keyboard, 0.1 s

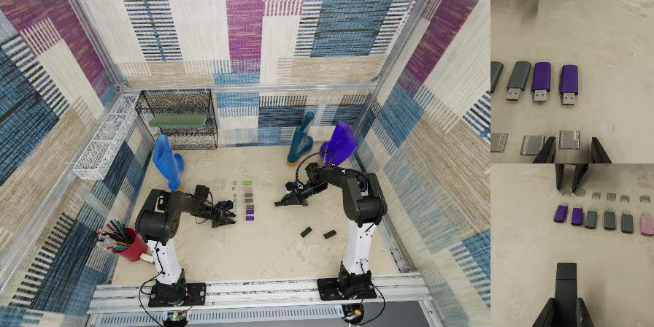R 166 832 461, -82 55 -17, -20 0 98, 18. L -67 880 405, 85 53 1, 3 -4 -100, 29. Camera 896, -1 77 64, 100 1 0

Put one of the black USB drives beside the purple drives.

R> a11 f1 s8 e1 x14
